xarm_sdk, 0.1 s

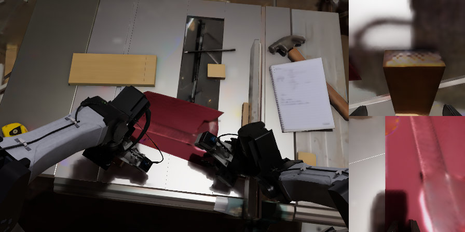R 245 -91 15, 32 66 -68, 90 -44 0, 13. L 273 160 36, 15 20 -97, -85 53 -2, 75. Camera -1 -2 849, 40 -1 -92, -1 -100 0
right.set_servo_cartesian([244.8, -90.8, 14.9, -179.6, -47.3, 63.5])
right.set_gripper_position(123)
left.set_servo_cartesian([273.3, 159.9, 36.2, -178.7, 14.6, -121.3])
left.set_gripper_position(692)

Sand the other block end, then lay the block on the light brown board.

right.set_servo_cartesian([230.6, -105.9, -6.5, -177.9, -42.3, 61.2])
right.set_gripper_position(114)
left.set_servo_cartesian([264.3, 167.3, 13.7, -181.9, 15.2, -121.6])
left.set_gripper_position(648)
